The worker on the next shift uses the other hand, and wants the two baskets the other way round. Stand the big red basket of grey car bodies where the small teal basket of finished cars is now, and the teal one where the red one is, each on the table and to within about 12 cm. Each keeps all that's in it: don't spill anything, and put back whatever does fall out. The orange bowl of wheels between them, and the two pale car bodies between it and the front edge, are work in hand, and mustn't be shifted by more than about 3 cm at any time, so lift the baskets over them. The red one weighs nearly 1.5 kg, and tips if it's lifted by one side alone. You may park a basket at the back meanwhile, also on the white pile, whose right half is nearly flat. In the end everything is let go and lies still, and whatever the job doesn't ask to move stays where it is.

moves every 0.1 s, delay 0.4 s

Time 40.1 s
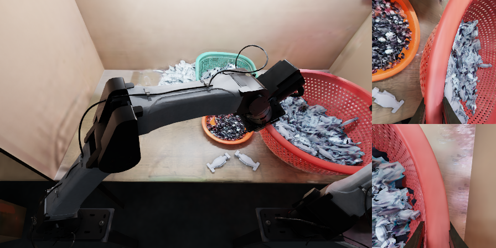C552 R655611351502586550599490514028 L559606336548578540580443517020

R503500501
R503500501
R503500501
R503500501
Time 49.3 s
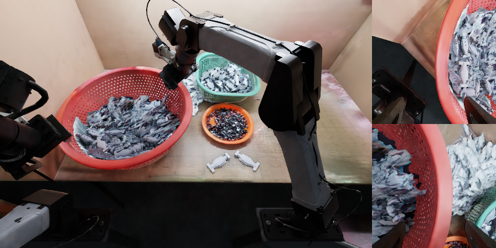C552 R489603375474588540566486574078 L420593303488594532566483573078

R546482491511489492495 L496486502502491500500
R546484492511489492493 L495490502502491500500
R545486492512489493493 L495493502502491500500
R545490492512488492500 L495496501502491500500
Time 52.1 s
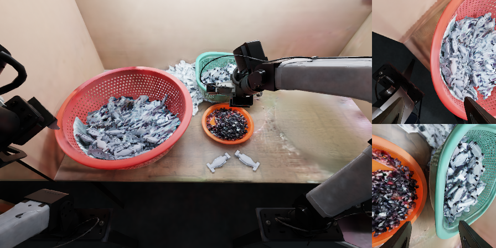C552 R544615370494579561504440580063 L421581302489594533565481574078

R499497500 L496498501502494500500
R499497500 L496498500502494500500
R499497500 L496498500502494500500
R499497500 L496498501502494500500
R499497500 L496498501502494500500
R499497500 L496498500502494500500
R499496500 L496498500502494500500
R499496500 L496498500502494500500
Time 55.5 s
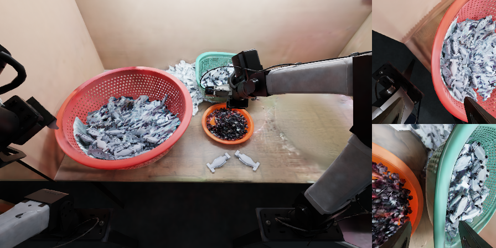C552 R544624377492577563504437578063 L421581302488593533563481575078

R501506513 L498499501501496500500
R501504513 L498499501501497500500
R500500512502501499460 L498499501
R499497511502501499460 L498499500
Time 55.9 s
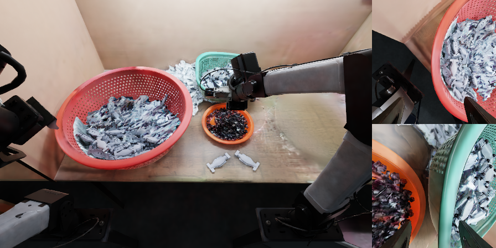C552 R544626377492578562504438578063 L421581302488593534563481575079

R499497510502501499460 L498499500
R500499508501501499477 L498499501
R500501506500500499486 L498499501
R500501506500501499486 L498499501
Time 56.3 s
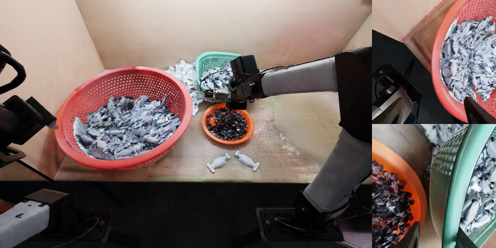C552 R544628379493577563504437578024 L421581302488593534562481576079

R500501506500501499486 L498499500
R500501506 L498499500
R500501506 L498499501
R500501506
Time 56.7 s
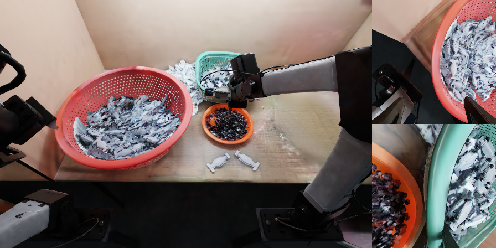C552 R544627379493577564504437577015 L421581302488593534562481576079

R500501506 L498499501
R499501505
R499501505 L498499500
R499501505
R499501505
R499501505
R499496506502501500490
R499492508503501500490
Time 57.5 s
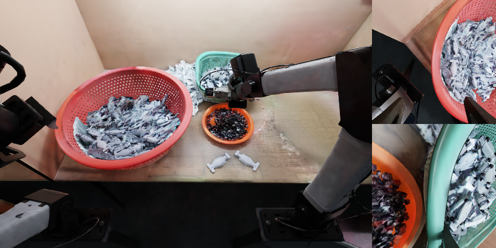C552 R544627380493577563504437577015 L420581302487593533562481576079

R499479512506502501490
R500467516510503501490
R502453517512503501490
R504442517514503502490
R507434511513503501490
R510426505512502501490
R512420501512501500490
R515411503514501501490
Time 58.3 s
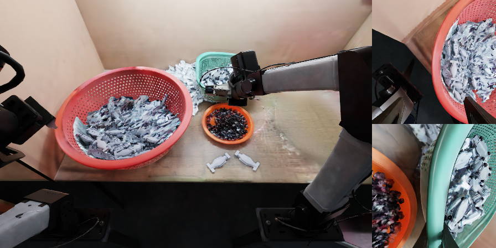C552 R545625381494576565505435576014 L420580302487593534561481577079

R520411502516503501490
R523412500518505502490
R531422493517508501490
R539433486514510499490
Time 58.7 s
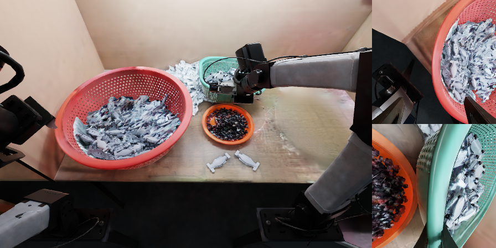C552 R550619375497581558504442581013 L420580302487593534561481577079

R546446478512512498490
R552460470509514496490
R554472465508514496490
R555477464508514496490
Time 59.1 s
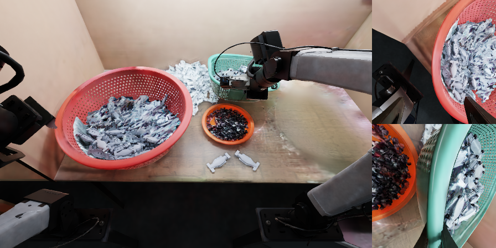C552 R557609371500582558507442581013 L420580302487593534561481577079

R554478465510514496490
R553478466511513496490
R552479467511511496490
R551482466511510496490
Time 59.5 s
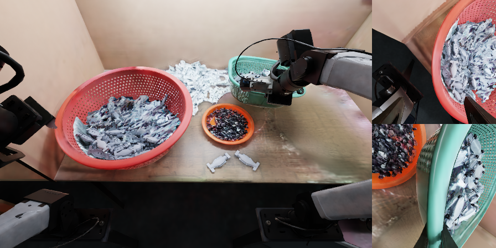C552 R572607358509583555517445582013 L420580302487593534561481577079

R549486467510509496490
R547489468509507496490
R543491473509505496490
R539492477509503495490
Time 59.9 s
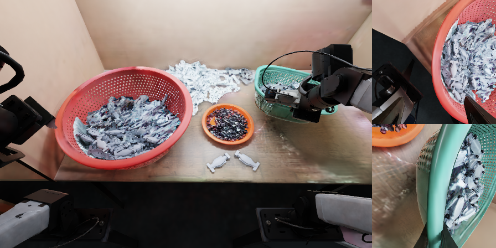C552 R592609342520583552531444577013 L420580302487593534561480577079

R529494488509500495490
R520495497510498495490
R510498507510496495490
R504501511510495495490
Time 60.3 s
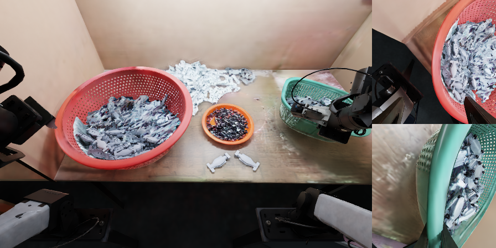C552 R608613328527584547542445572013 L420580302487593534561480577079

R501502511508495496490
R500504509507497497490
R500506505505498498490
R497511500502499500490
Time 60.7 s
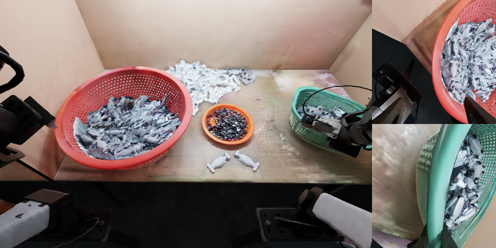C552 R613619325529583549542444571013 L420580302487593534561480577079

R493516494499499502490
R490521489497499504490
R489522488495499505490
R489523486494500506490
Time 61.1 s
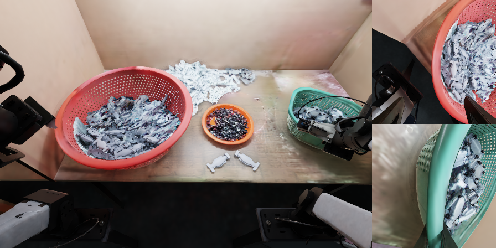C552 R613623326529581551540441570013 L420580302487593534561480577079

R489522487495500505490
R489520488495500505490
R489520488495500505490
R489519488494500506490
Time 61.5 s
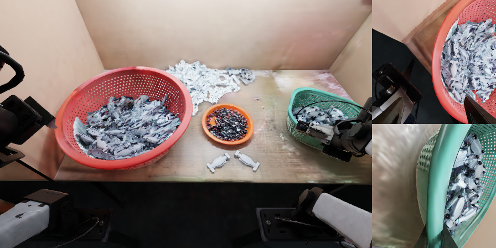C552 R613624326530580552539439570013 L420580302487593534561480577079

R489519488494500506490
R489518488495500505490
R490518489495500505490
R490518488495500505490
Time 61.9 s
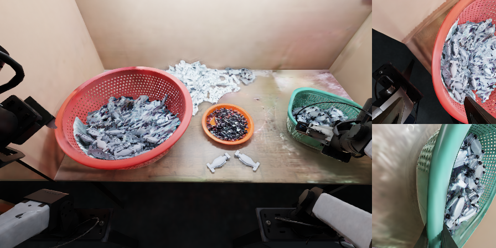C552 R613624326531579553538439569013 L420580302487593534561480577079

R489519488494500506490
R489519488494500506490
R490518488495500505540
R490518489495500505540
R491515491496500504538
R494508495498500503514
R494507495498500503506
R494507495498500503500
R494507495
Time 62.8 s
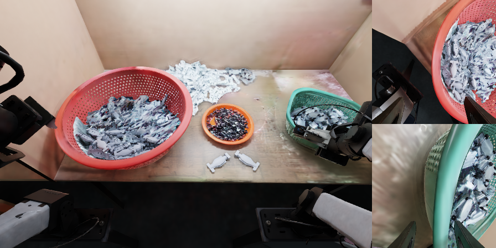C552 R612628324528582549540443572055 L420580302487593534561480577079

R494506495
R494500494500500501500
R494494493501500500500
R492477488503500498500
R490464484504500497500
R492448486506500496500
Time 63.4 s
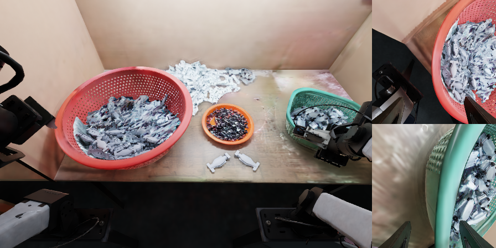C552 R612628323528583549540444572064 L420580302487593534561480577079

R495437489506500496500
R496438491505500497500
R496441493504499498500
R497456496503499498500
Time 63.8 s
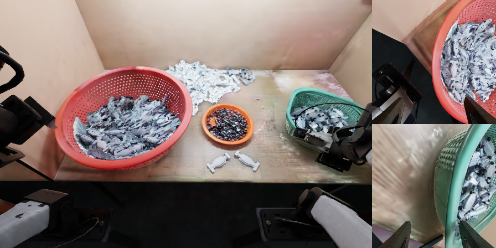C552 R608622317527583548541445573064 L420580302487593534561480577079

R497467498503499499500
R497482499
R497491499
R497496500
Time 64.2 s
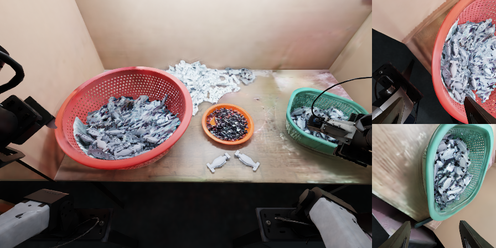C552 R607601313531581551540441570064 L420580302487593534561480577079

R497497499
R498497499
R498497500
R497497500
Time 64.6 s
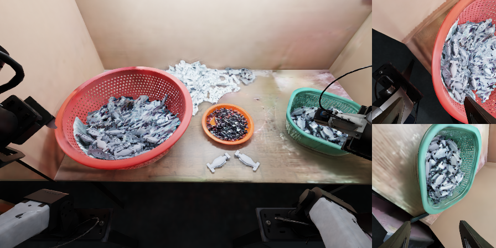C552 R607597313531580551539440570064 L420580302487593534561480577079

R497497500
R497497500
R497497500
R497497500
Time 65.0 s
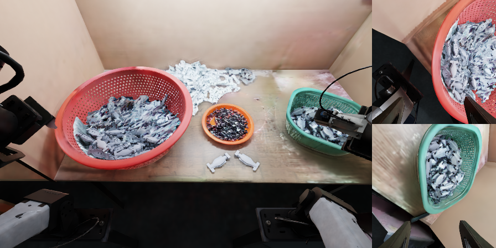C552 R607597313531580551540440569064 L420580302487593534561480577079

R497497500
R498497501
R498497501
R499498500
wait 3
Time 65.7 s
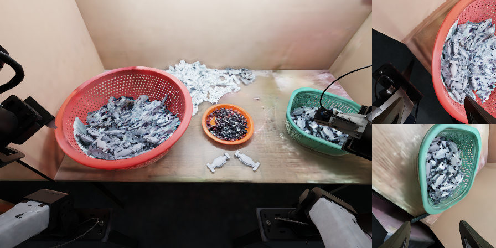C552 R606597313530580552540440570064 L420580302487593534561480577079

hold
hold
hold
hold
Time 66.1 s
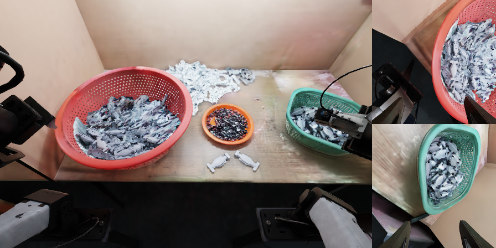C552 R606597313530580552539440570064 L420580302487593534561480577079

hold
hold
hold
hold
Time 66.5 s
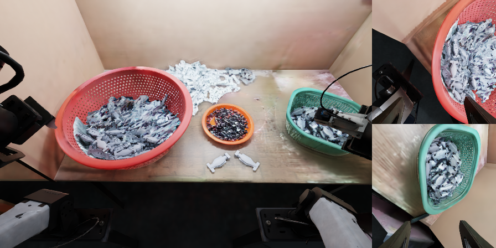C552 R606597313530580552539440570064 L420580302487593534561480577079

hold
hold
hold
hold
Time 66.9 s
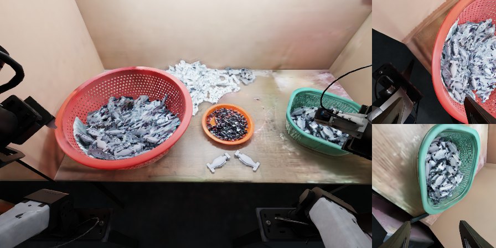C552 R606597313530580552539440569064 L420580302487593534561480577079

done
